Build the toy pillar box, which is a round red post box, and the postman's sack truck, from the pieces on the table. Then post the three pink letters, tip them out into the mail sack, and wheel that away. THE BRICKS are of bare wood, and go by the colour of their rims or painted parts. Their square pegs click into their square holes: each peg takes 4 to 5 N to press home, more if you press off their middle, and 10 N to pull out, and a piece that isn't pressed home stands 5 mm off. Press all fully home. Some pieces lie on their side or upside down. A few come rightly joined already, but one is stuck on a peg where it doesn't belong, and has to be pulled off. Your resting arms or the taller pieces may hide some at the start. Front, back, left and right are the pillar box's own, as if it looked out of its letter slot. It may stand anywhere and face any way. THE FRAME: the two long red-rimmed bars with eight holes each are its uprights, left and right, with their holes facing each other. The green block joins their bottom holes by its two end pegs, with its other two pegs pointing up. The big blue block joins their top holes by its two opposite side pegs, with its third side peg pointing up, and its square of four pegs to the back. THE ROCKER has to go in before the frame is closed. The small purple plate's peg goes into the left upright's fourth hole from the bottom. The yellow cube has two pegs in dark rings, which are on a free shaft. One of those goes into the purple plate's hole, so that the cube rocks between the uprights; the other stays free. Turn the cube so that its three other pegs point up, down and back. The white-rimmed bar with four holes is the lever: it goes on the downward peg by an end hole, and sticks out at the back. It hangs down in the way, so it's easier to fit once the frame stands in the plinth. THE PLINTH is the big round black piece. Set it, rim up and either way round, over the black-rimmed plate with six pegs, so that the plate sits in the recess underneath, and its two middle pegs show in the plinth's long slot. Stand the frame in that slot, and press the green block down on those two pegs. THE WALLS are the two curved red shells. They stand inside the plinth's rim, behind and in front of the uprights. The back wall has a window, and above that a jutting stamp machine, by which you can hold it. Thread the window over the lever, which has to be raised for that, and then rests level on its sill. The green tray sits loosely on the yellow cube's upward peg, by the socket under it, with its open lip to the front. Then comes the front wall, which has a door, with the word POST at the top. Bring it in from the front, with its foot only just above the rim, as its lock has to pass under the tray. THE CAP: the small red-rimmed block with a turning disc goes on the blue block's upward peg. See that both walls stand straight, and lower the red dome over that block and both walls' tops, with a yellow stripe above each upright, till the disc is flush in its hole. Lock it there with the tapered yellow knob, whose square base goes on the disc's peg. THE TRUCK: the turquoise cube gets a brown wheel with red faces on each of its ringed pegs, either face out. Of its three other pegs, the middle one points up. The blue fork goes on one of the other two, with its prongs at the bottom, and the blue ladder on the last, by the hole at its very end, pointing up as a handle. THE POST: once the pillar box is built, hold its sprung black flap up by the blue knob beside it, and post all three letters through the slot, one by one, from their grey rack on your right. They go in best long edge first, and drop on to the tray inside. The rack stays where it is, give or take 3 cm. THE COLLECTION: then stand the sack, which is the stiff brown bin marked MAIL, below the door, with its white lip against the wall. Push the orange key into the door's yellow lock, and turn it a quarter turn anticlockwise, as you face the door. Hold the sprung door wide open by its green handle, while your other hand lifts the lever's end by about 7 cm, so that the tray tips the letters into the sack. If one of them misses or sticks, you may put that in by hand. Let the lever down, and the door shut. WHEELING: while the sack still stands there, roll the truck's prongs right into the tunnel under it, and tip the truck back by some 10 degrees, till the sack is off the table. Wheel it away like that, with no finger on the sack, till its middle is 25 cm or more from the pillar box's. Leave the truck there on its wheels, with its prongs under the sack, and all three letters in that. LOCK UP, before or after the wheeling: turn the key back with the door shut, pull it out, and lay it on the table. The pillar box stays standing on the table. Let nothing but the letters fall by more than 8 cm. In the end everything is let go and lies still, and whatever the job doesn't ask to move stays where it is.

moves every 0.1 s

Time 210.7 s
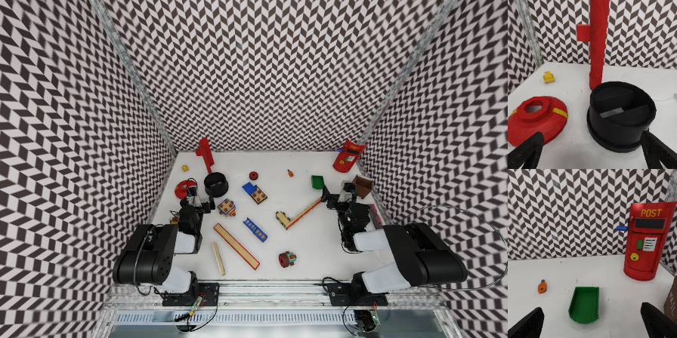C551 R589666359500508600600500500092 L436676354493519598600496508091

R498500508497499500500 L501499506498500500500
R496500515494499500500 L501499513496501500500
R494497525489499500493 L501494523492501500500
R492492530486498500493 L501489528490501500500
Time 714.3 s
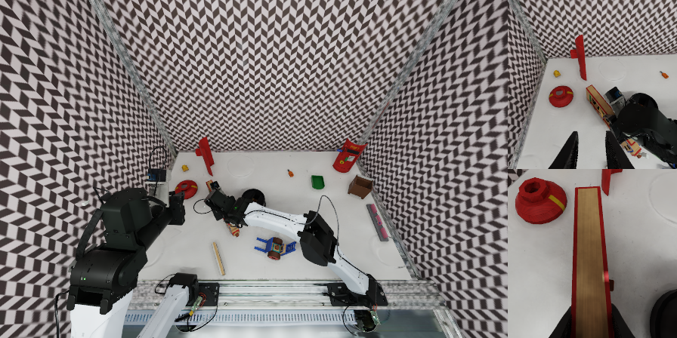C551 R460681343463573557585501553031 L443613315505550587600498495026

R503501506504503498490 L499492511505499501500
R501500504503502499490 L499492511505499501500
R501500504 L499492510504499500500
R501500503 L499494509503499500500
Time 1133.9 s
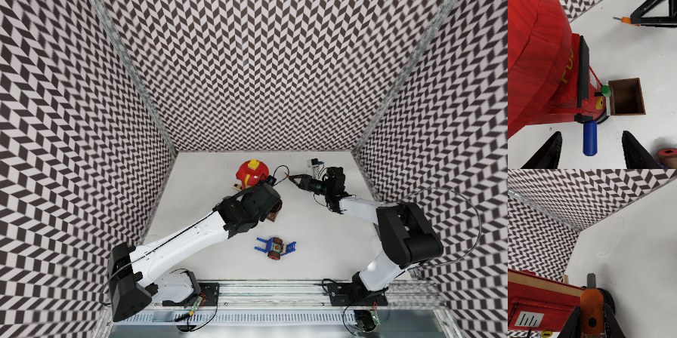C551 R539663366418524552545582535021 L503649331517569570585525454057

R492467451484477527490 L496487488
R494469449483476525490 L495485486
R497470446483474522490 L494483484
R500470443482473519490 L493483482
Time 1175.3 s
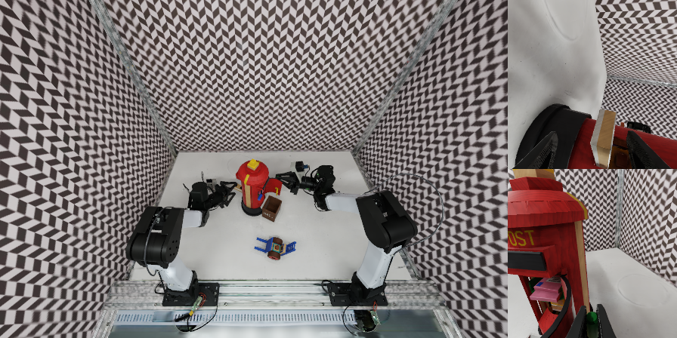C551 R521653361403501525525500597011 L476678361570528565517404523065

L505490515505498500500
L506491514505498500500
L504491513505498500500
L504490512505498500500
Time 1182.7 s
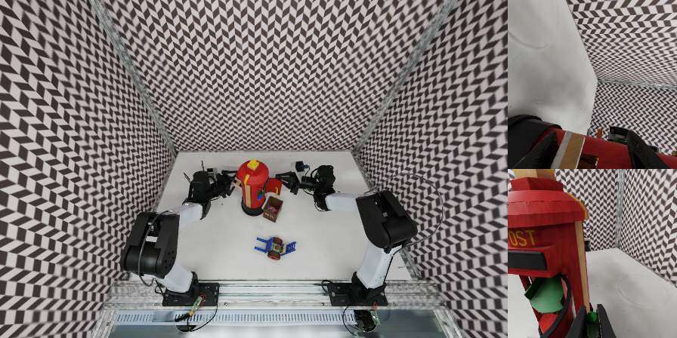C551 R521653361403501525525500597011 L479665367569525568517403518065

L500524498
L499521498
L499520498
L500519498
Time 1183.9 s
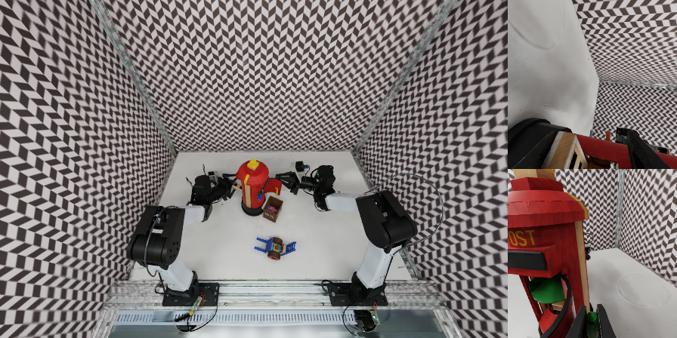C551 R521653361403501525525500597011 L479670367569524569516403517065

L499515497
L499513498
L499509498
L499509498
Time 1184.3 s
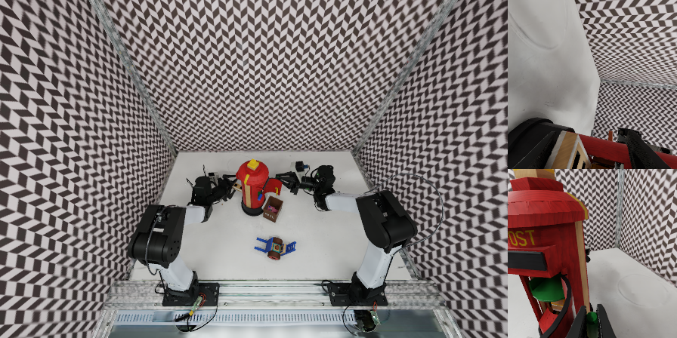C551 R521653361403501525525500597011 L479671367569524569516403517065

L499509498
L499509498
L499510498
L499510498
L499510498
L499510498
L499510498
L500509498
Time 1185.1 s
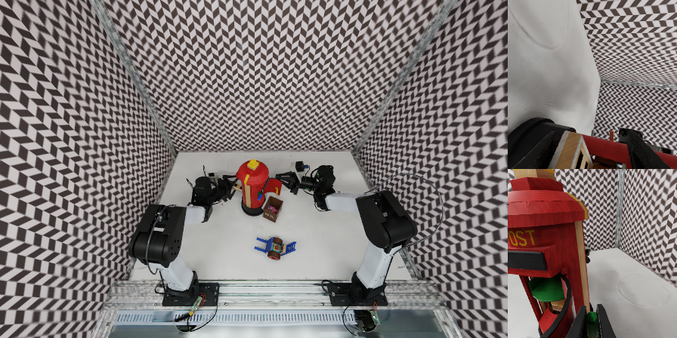C551 R521653361403501525525500597011 L479672367569524569516403518065

L500507499
L500506499
L499507499
L499507499
L499506499
L499506499
L499506499
L499506499
L499506499
L499506499
L499504499
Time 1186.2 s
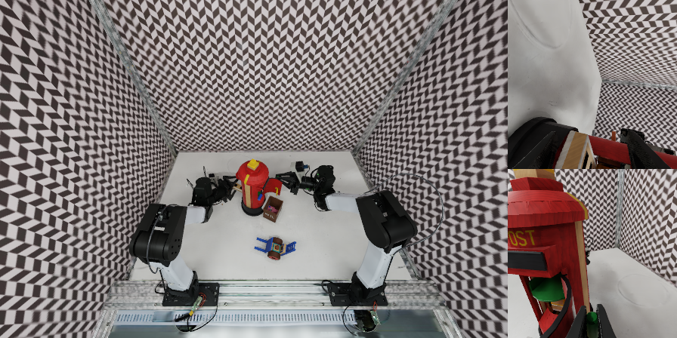C551 R521653361403501525525500597011 L479673366569525568517403519065

hold
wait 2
L495499498
L491498496
L487495490
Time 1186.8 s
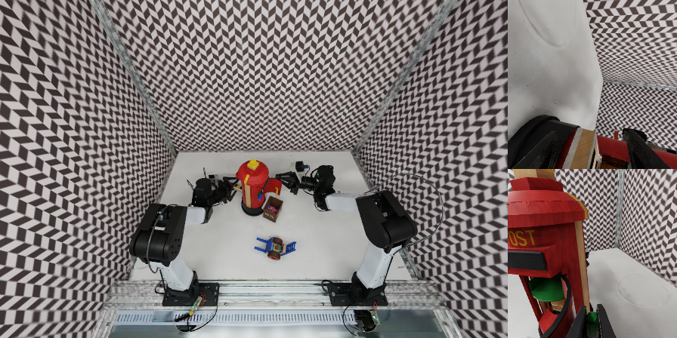C551 R521653361403501525525500597011 L479675366569526568517403520065

L483490486
L480485482
L481482481
L487486484
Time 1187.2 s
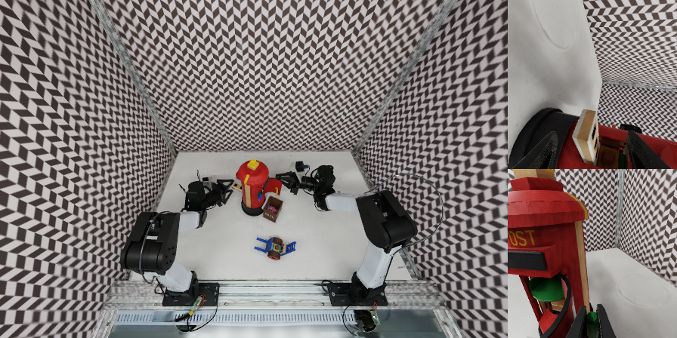C551 R521653361403501525525500597011 L472672361567525570516403520065

L490490485
L491493486
L490493486
L493493490
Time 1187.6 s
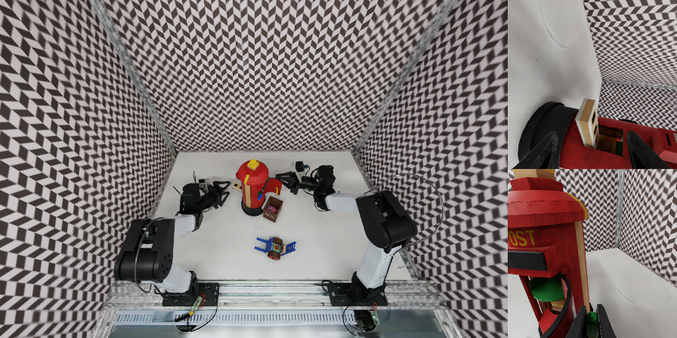C551 R521653361403501525525500597011 L469671358567525569516403520065

L495493491
L495494491
L493493490
L495492492
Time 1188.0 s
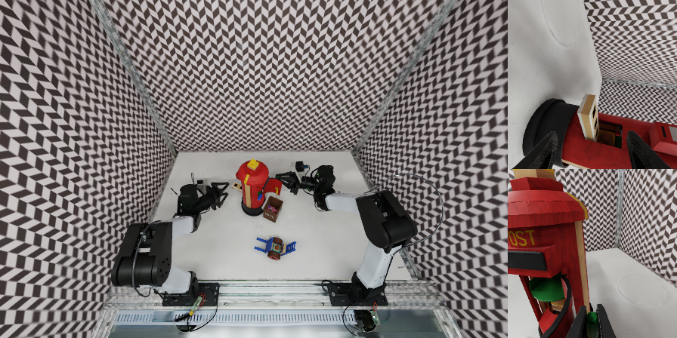C551 R521653361403501525525500597011 L468671356568525569516403520065

L495492492
L495493491
L495495492
L497495494
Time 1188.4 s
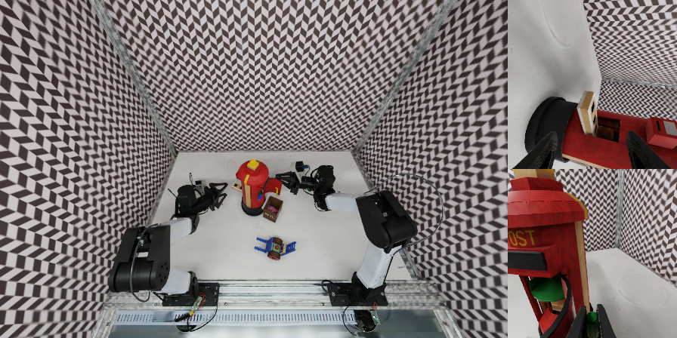C551 R521653361403501525525500597011 L466670355568525569516403520065

L498495496
L498495496
L498495496
L499495496
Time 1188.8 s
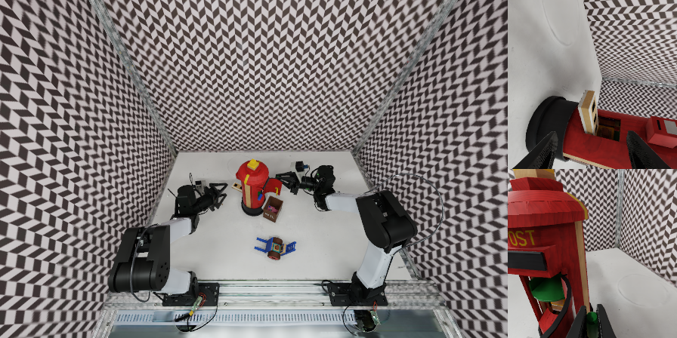C551 R521653361403501525525500597011 L466670354568526569516403520065

L499495497
L499494497
L499494497
L499494497
L499494497
L499494497
L499494497
L498495497
L499497498
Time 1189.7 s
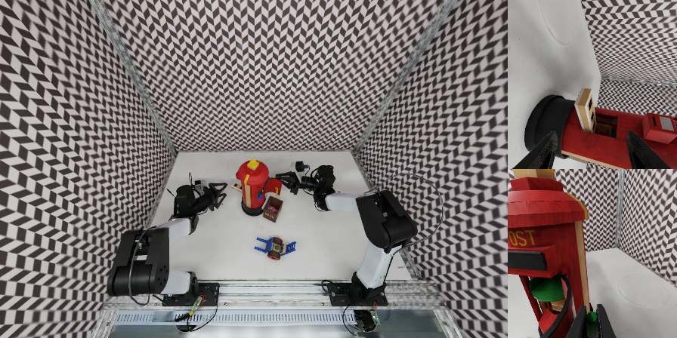C551 R521653361403501525525500597011 L466669354569525568516403519065

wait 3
R500500499
R501500498
R502500497
R504500495
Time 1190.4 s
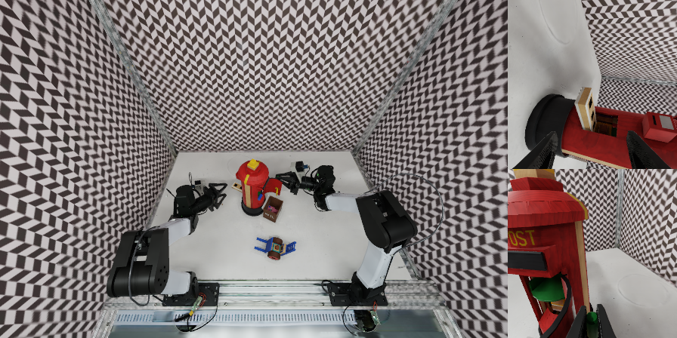C551 R521653361403501525525500597011 L466669353569525568517403519065

R505500492
R506500490
R506500488
R506500488
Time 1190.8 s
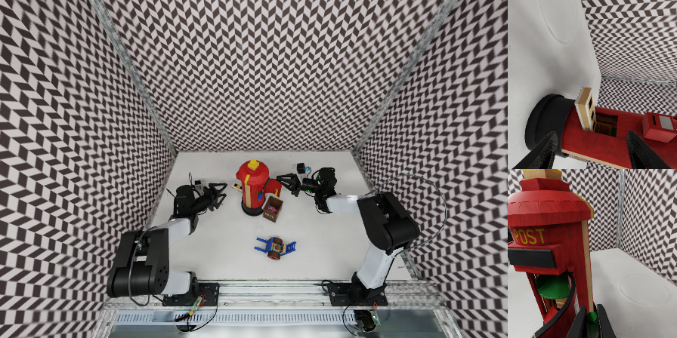C551 R522653359403500525525500597011 L466669353569525568517403519065

R504500487
R502500487
R501500487
R501500488
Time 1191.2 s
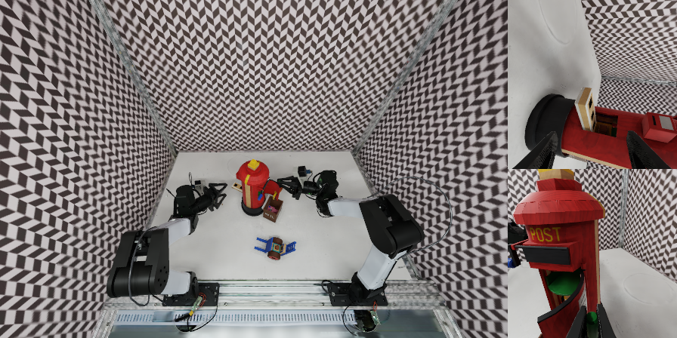C551 R522653354403500524524500597011 L466669353569525568517403519065

R500500489
R499500489
R498500489
R498500489
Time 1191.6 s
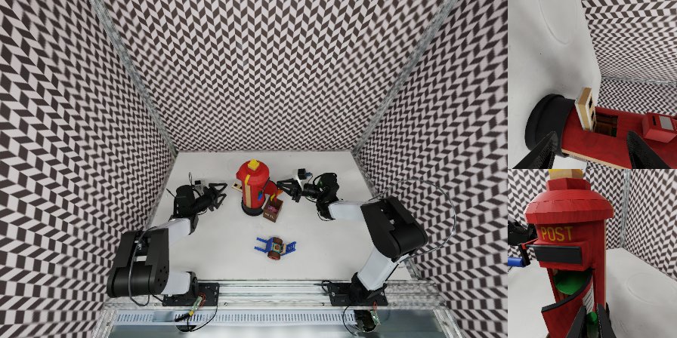C551 R522653352403500524524500597011 L466669353569525568517403519065

R497500490
R496500490
R495500490
R493500489
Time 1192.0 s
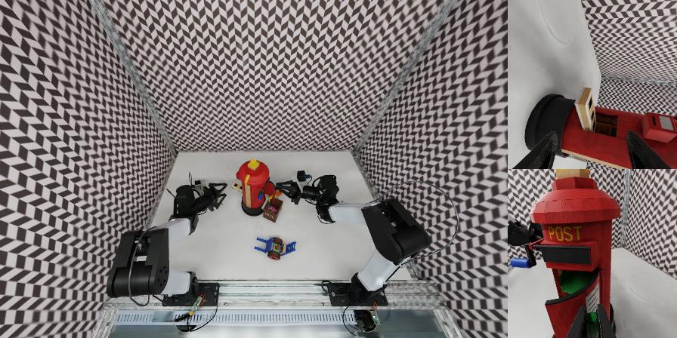C551 R521653350403500525525500597011 L466669353569525568517403519065

R492500489
R491500490
R490500491
R490500492
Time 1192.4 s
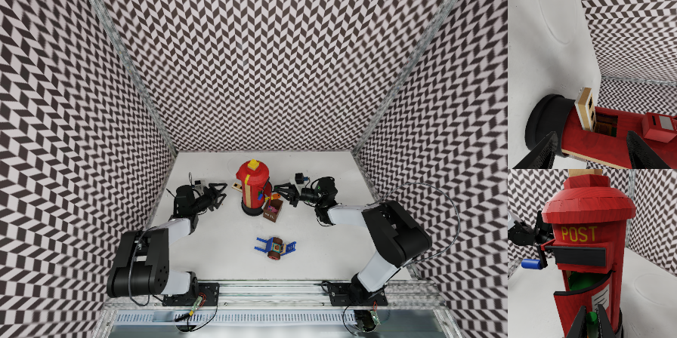C551 R518653346403501523523501597011 L466669353569525568517403519065

R490500494
R491500496
R492500497500503500500
R493500498500504500500
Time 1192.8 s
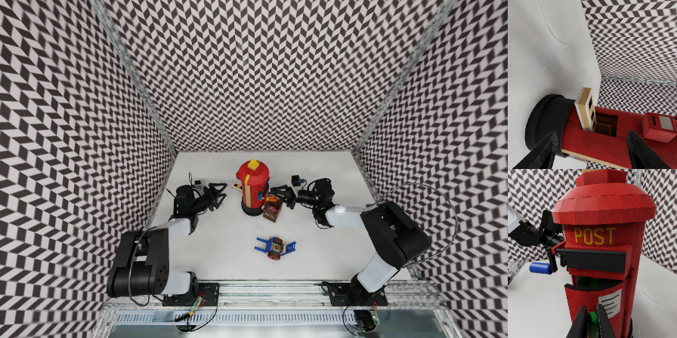C551 R514653343402500521521500598011 L466669353569525568517403519065

R493500499500504500500
R493500499500504499500
R495500500500504499500
R496501500500504499500
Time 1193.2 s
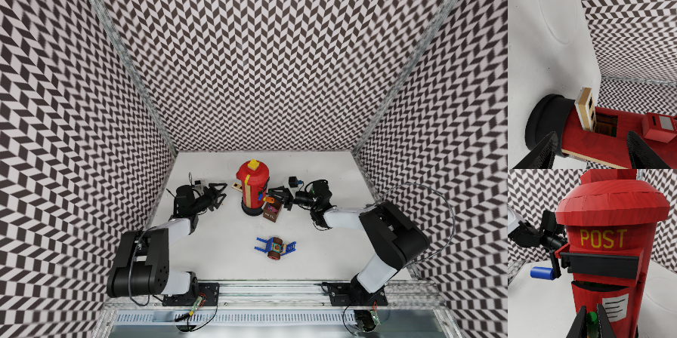C551 R512653342402500522522500597011 L466669353569525568517403519065

R495500501500504499500
R496501501500503499500
R496501501500503499500
R497501501
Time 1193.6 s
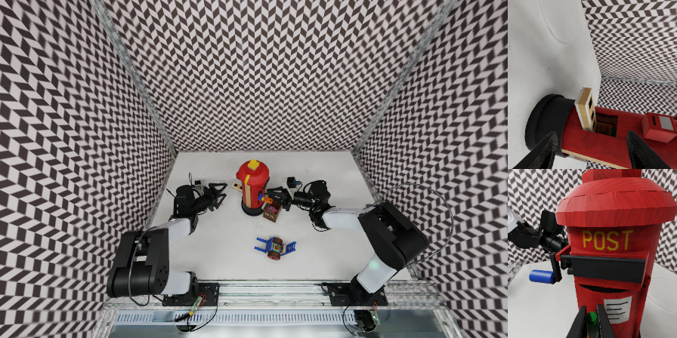C551 R511653342403500523523500597011 L466669353569525568517403519065

R496501501
R498501501
hold
hold
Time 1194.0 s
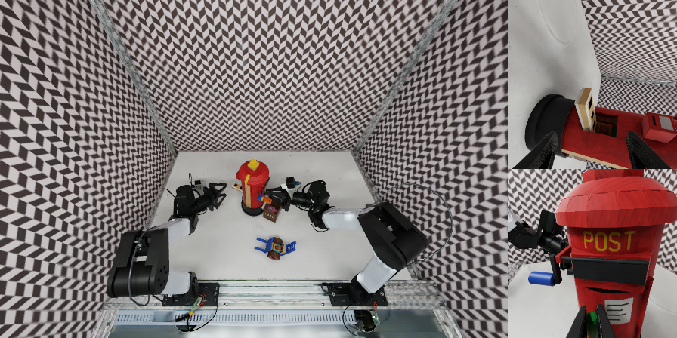C551 R510653342403500524524500597011 L466669353569525568517403519065

hold
R499501501500502499540
R499501501500501499540
R499499499500500500529
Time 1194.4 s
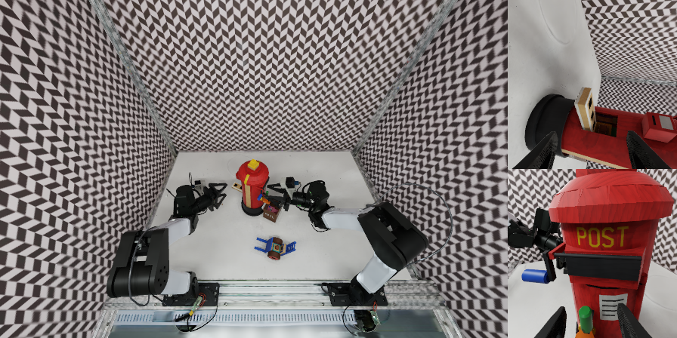C551 R510654343404501526526500596049 L466669353569525568517403519065

R499498497500499500507
R498497496
R498497496
R498496496
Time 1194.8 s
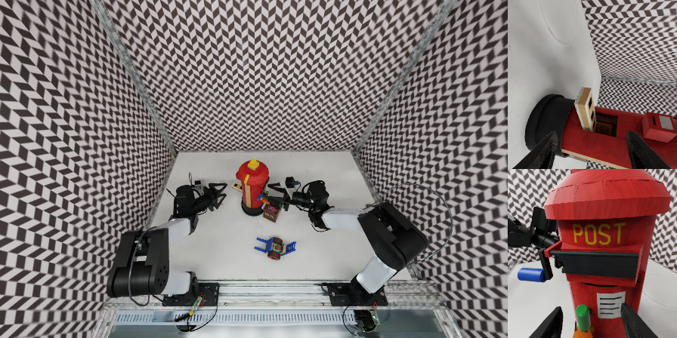C551 R510655343404502527527501596056 L466669353569525568517403519065

R498496495
R498495495501497501500
R498495495501497501500
R498495495501497501500
R498495495501497501500
R498495495501497501500
R498495495501497501500
R498495496
R499495497
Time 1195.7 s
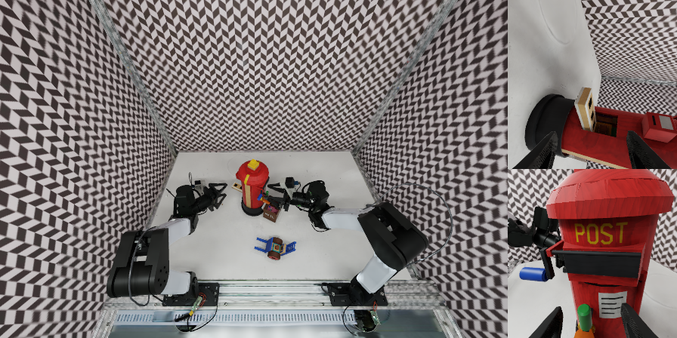C551 R510655343404502526526501596056 L466669353569525568517403519065

R499495497
R499495498
R499495499
R499495499
R499496499
R499496499
R499495499
R499495499
R499495499
R499495499
R499495499
R499496499
R499496499
R500496500
R500496500
R500496500
R500496500
R504498500 L500495506502502502500
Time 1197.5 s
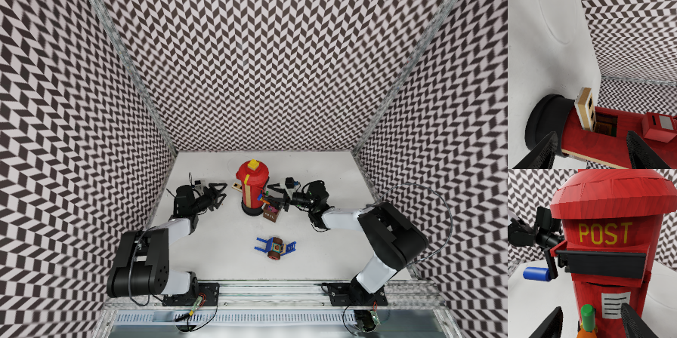C551 R510655342403502525525501597056 L466669353569525568517403519065

R507500500500500500500 L501489511503504505500
R511501499 L502479519506506508500
R514502498 L502475523508509511500
R518504497 L504466524510513515495
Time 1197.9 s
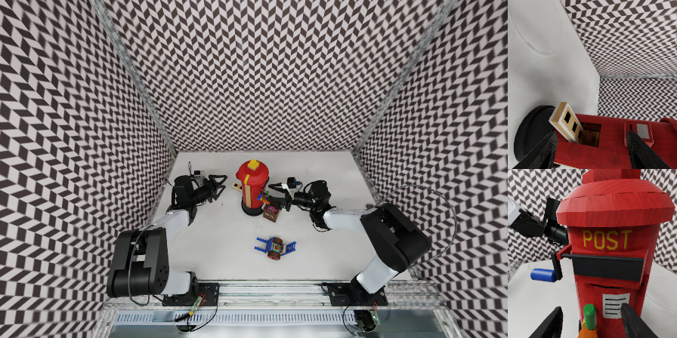C551 R511653342403501524524500597056 L466661359570524567523403510065

R519505496 L505461525511516518495
R521504494499500500500 L507455520512518520492
R523504493 L508454513512520521492
R525505492499501500500 L509454500512521521492
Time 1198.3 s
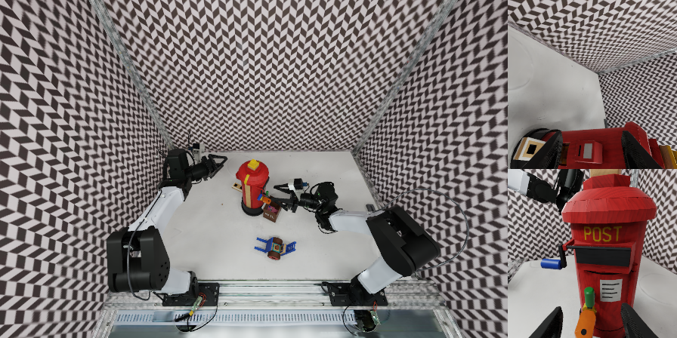C551 R518653340403501525525500597056 L468635369576525561544412481055

R525505491498502499500 L510453492512522521492
R515508490497506495500 L512454480512523519492
R505512491495509492500 L515454472512523518492
R499519493494511489495 L521472470513524516492
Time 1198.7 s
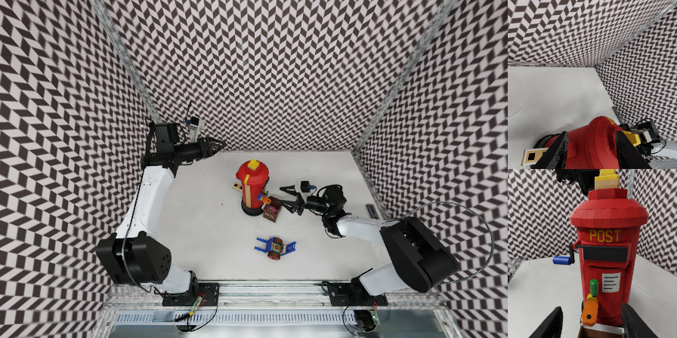C551 R521651337404502529528498596055 L470611366581528552554431453043

R498529496492513486495 L527486471513524515492
R502535499492514485494 L533505477514524515492
R504536500492514485500 L538512482516525514492
R506534500493512486500 L537512485518524513492
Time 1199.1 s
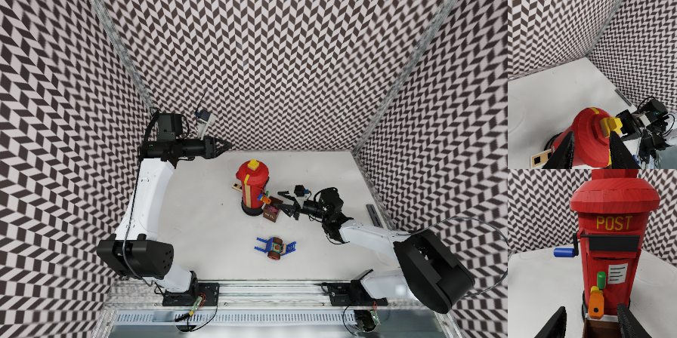C551 R520654334408513537537498593049 L479607359586532539551451429032

R507532499494510487500 L535508487519522511492
R508529499495509488500 L531505489519520509492
R508527498496508489500 L528505490518518508492
R504524499496506491500 L524505492515516506492
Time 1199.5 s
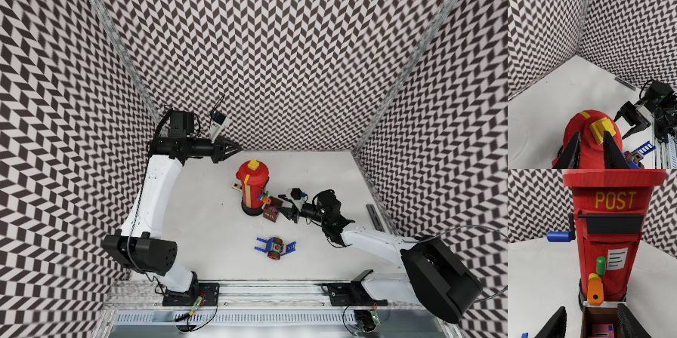C551 R520659334412521542542496590049 L487606355589534530540473413020

R501523501497505492500 L522506493513515505492
R498521503497504494500 L519507494510513504492
R497518505497503495500 L518507494508512503493
R497517506497503496500 L516506494506510503494
